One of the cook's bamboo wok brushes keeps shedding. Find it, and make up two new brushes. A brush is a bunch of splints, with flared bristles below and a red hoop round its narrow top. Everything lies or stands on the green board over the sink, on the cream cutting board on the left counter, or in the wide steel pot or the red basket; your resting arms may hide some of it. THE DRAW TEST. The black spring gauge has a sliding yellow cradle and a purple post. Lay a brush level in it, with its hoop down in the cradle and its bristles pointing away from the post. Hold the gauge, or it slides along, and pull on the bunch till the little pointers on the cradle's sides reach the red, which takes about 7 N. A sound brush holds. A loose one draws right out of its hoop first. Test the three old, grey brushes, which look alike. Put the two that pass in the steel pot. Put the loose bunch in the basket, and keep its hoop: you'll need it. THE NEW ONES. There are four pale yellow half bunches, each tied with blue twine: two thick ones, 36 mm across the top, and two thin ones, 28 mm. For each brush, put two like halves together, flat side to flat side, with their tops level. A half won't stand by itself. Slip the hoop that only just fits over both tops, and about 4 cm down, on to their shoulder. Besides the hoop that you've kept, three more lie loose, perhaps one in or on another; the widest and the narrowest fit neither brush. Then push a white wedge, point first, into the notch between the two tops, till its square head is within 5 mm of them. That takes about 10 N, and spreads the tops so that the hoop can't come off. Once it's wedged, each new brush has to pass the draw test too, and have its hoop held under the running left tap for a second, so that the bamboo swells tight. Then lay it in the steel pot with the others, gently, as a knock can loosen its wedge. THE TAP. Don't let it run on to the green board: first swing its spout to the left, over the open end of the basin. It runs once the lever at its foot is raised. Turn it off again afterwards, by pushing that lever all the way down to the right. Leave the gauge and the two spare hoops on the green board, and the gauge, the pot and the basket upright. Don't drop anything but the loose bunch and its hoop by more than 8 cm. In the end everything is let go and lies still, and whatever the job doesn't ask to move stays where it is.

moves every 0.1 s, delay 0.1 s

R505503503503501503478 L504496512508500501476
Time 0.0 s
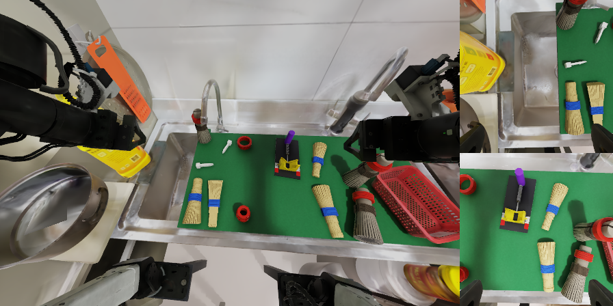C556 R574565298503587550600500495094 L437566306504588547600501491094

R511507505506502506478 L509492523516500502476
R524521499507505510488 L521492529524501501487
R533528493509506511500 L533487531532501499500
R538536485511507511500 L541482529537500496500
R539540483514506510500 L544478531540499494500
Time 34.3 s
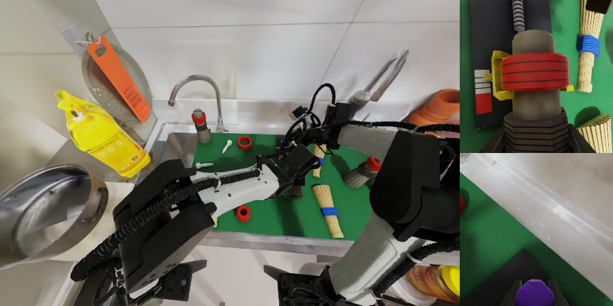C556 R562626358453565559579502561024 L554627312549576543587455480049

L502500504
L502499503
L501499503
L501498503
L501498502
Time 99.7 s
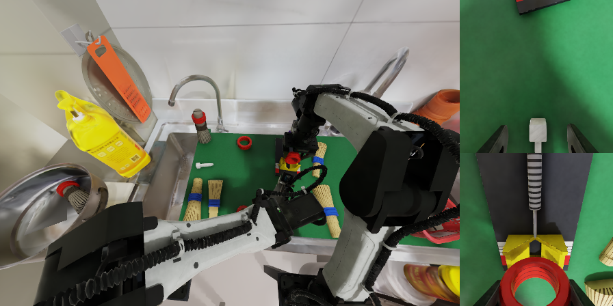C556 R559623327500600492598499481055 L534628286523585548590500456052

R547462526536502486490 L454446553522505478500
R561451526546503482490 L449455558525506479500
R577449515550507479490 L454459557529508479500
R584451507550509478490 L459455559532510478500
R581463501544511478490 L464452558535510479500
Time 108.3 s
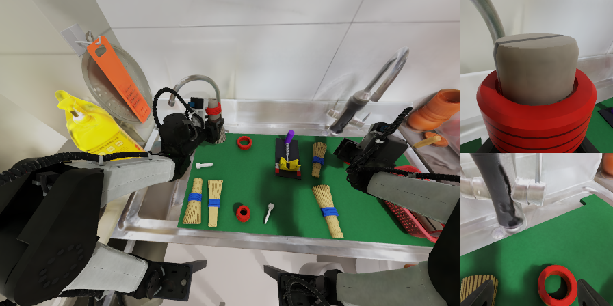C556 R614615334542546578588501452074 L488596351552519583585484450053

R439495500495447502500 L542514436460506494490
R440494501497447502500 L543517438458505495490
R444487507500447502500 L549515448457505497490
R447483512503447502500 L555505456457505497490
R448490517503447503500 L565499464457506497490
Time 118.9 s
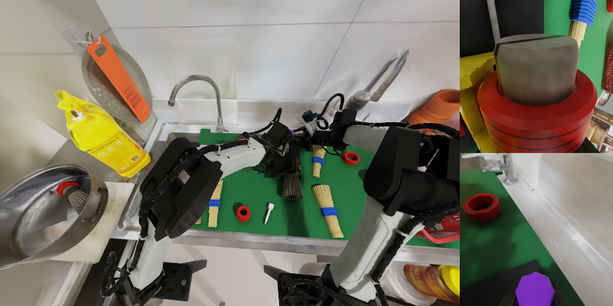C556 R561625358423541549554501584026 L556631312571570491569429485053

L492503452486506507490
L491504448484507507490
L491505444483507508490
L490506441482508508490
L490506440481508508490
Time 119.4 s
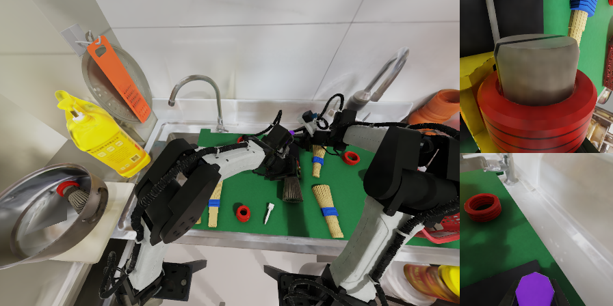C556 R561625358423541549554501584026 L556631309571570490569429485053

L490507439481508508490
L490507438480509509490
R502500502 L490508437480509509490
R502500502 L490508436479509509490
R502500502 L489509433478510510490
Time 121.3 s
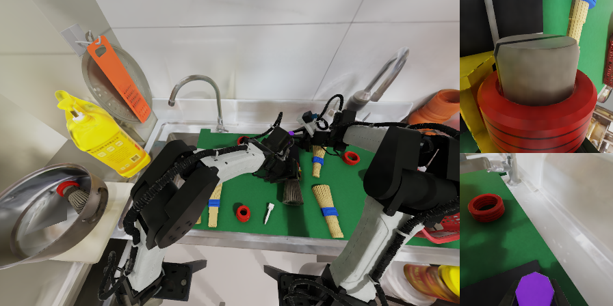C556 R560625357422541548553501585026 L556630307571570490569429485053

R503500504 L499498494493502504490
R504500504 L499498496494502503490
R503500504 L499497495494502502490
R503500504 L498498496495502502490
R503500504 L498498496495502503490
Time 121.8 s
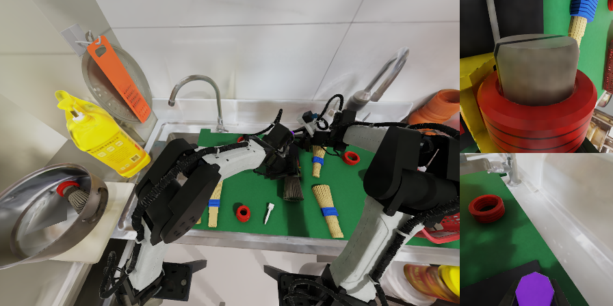C556 R560625357422540548553503585026 L556630311570571492570430486053

R503500503 L499499497495502503490
R503500503 L499499498495502503490
R503500502 L499498499496502502490
R502500501 L499497500496502502490
L499496499497502502490
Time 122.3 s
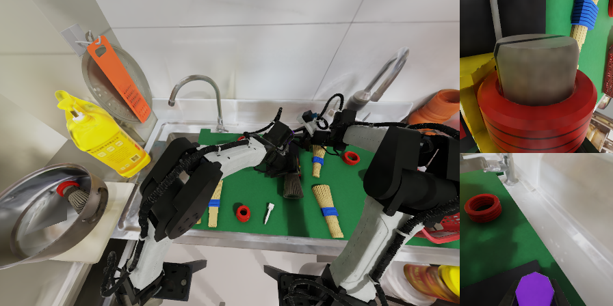C556 R561625358423541549554502584026 L556630313570571493570430487053

L499496497497503501490
L499496496497503501490
L500497496497503501490
L500497495497503501490
L500496495497503501490
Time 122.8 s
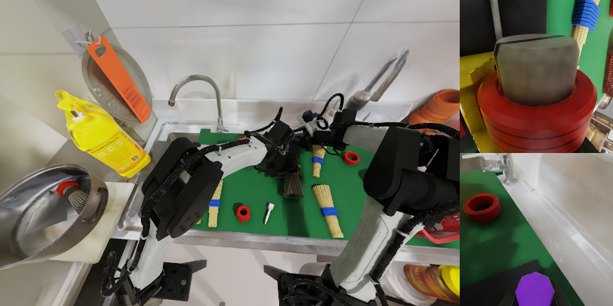C556 R561625358423541549554501584026 L557630313569572492571431487053

L500497496498502500490
L500497496
L500498496
L500498496
L500498496
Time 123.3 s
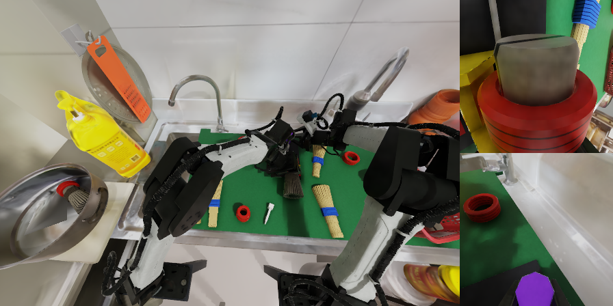C556 R561625358423541549554501584026 L557630313568572491571431487053

L500498497
L499498498
L499498498
hold
hold
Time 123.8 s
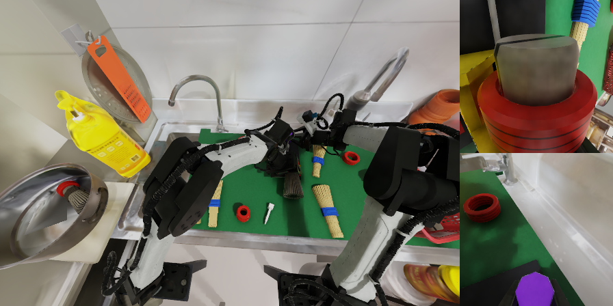C556 R561625358423541549554501584026 L556630313569572490571431487053

R499500500500499500535
R499500500500499500535
R499500500500499500529
R498500498 L500499502
R498501497 L501498503
R498500498 L501498503
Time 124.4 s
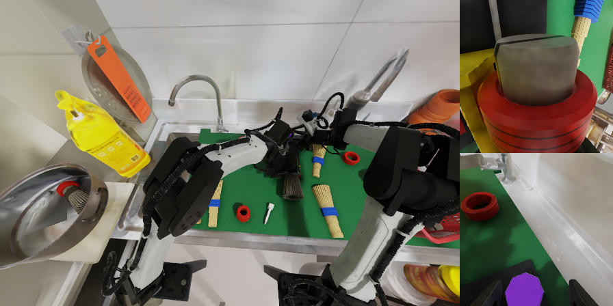C556 R561625359424542549554500584060 L556630312568572488571431488053

R498500499 L501499503
R502495497 L501491504
R505490496500501501500 L501484504
R508483493 L500472504
R512476491500501501500 L499459504502498501490
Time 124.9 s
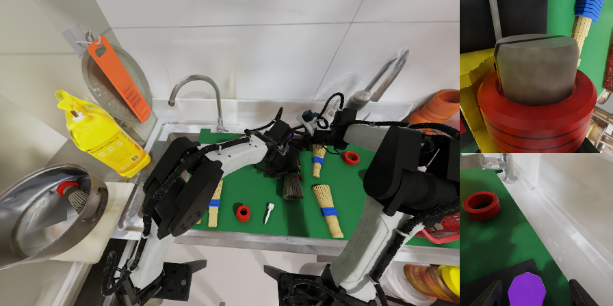C556 R561625358424543548554501584060 L556630311568572487571431489053

R516469486499502500500 L485446499503495504490
R518461484499502499500 L471437494504492508490
R518461476495504495500 L451433486504488513490
R518466469492507492500 L437438480504485517490
R518475461487508490500 L425453474502483521490
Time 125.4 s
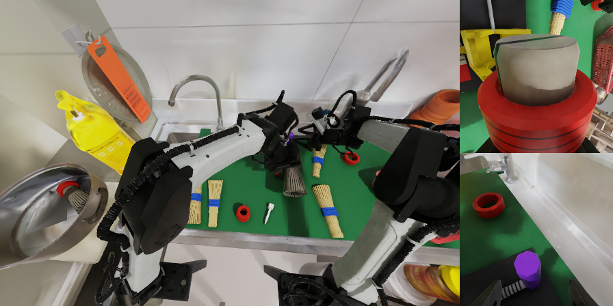C556 R567619353426546549557505582060 L549610309564576493576435491053

R517484456484509489500 L418468470500482524490
R512494451481509490500 L413479470500482526490
R507501448478509490500 L410483471500482526490
R496501447477507491500 L406484477502482525490
R489497448477506491500 L404484481504482523490
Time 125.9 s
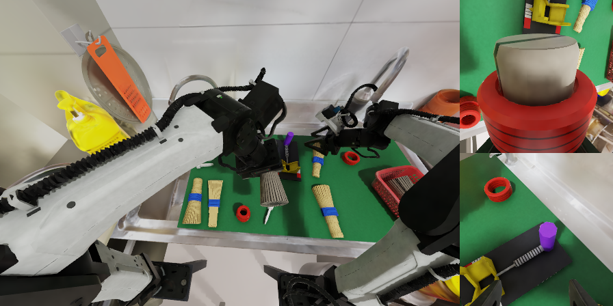C556 R573612340437563546565510575060 L523592296547588504588452503053

R480496449477505492500 L401486487505482522490
R473495450476504492500 L400488491505482522490
R465496453477502493500 L401490495505483521490
R463497454477502493500 L403492497505484521490
R465497454478503492500 L405493498505486520490
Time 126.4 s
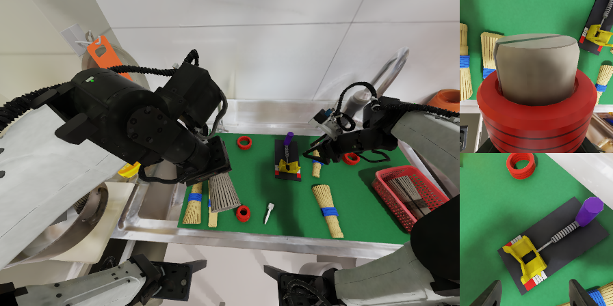C556 R565609325446577532568518571060 L489582291530594519592467521053

R467497455479503492500 L406493499505487520490
R468496455481503491500 L407492499505488519490
R469497455481503491500 L409491499505489519490
R470497455482503490500 L410490496504490520490
R472498455483503489500 L411488495503491520490
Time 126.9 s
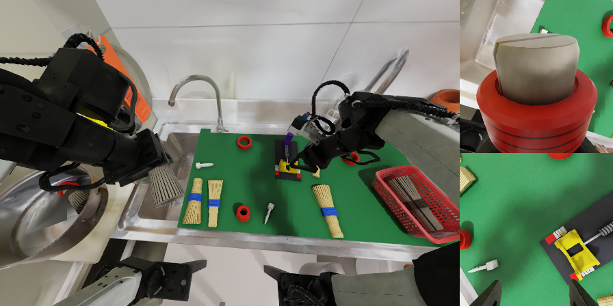C556 R550606313453587515568525569060 L455577293510595531588477541053

R474499455484504488500 L410487491501491521490
R475500454486504486500 L410484488500490522490
R477501456488505485500 L410485484496490523490
R478502458490506483500 L409488481492489523490
R478504464493507483500 L408495481487488521490
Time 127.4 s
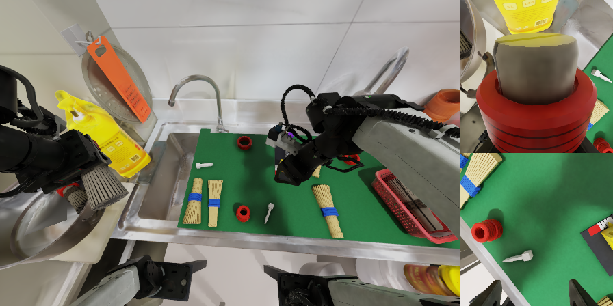C556 R536604299464593502569525568060 L421572289485593533580492559053

R477507468496508482500 L407502480483488519490
R476510474499510483500 L407509482481487517490
R475512480503511484500 L406512484480487516490
R475512486506513487500 L406518488480487514490
R474513490508513489500 L406523491480487513490
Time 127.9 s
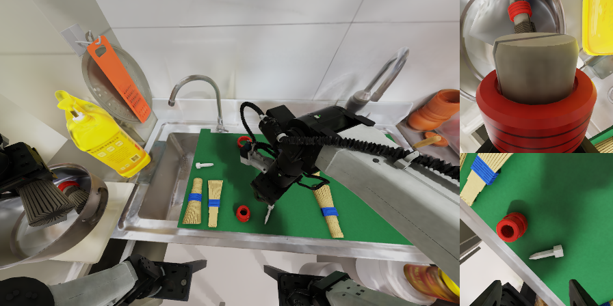C556 R522606287481598497572516567060 L389577281470595508567515573053

R475512492510513492500 L409531489480487512490
R476511493510513494500 L412536485479487512490
R480513495510512496500 L416540480479487511490
R483514498509511498500 L419542476480487511490
R492520501507509499500 L430543476483489510490
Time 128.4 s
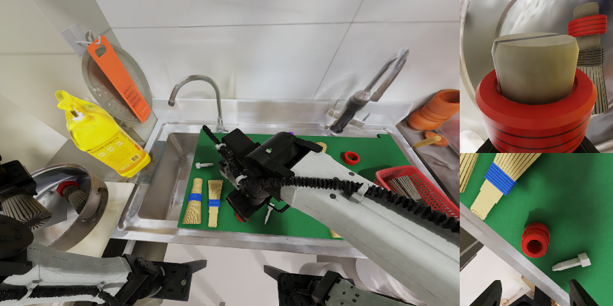C556 R510610281489599503577507564060 L361595277470593481554534577053

R498523503506508500500 L440543477485491509490
R505523501504506498500 L464538481487495505490
R508520498502505496500 L484537484488498502490
R506512500503504497500 L494525486490499501490
R504508501503503497500 L496517487491499501490
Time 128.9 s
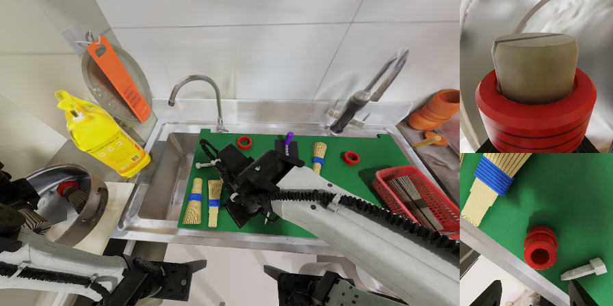C556 R510617279490599504580506560060 L348611272471591469548542577053

R504506502504503498500 L492507490492499503490
R503505502504502498500 L492506490492499503490
R504505502504502498500 L493506490492499503490
R504505502504502497500 L493506489492499503490
R504503502503502498500 L494506490492499502490
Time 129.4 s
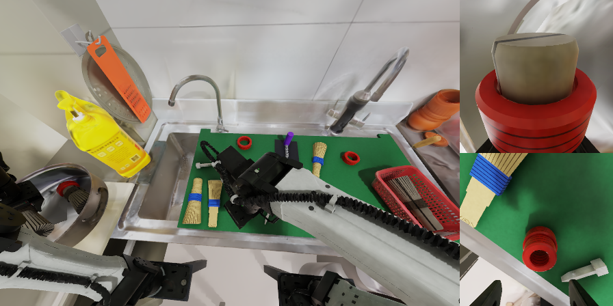C556 R510619279491600504581505559060 L347612272471590468548543577053

R502500502503502499500 L496505492494500501490
R501499502 L497503494496500501490
R500498501 L499499496
R500498500 L499498498
L500498499
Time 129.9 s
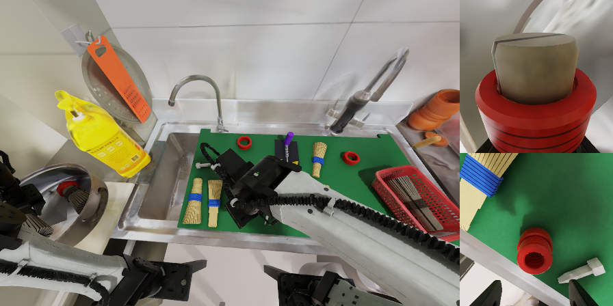C556 R511619279493600507582502557060 L346614270470588463547548574053

hold
hold
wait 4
R499507500 L500504498
R499513501 L499509496
R498518501500499499500 L499513494501501501490
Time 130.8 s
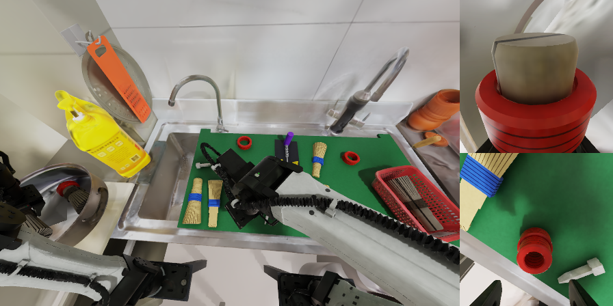C556 R511620279493599507582502557060 L346615269470587462547549574053

R496521503 L498513495502501503490
R495522504 L497510496503502504490
R497524505 L495504499504502505490
R498521504 L493496501504501506490
R498518504 L492493502505501507490
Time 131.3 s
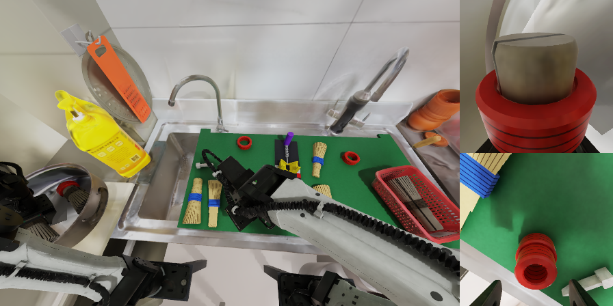C556 R511626279492599508581502558060 L348625265472587460549549572053

R498515504 L494493502504501506490
R498515504 L496495501504501505490
R500514502 L496494501504501505490
R500512502 L496495502504501504490
R500510501 L495497503503500504490
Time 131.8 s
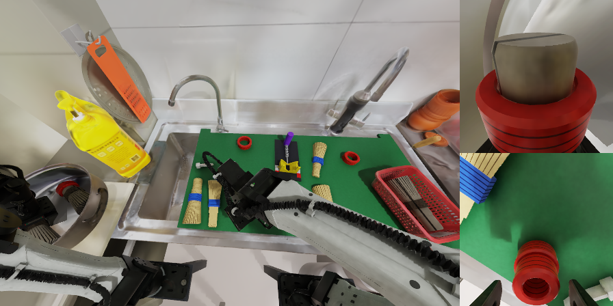C556 R510628279492599509581502558060 L347626264469587462549549572053

R501509501 L495499503503500504490
R501509501 L496499503503500503490
R501510501 L496499503503500503490
R501508501 L496498503503499503490
R501504501 L496498503503499503490
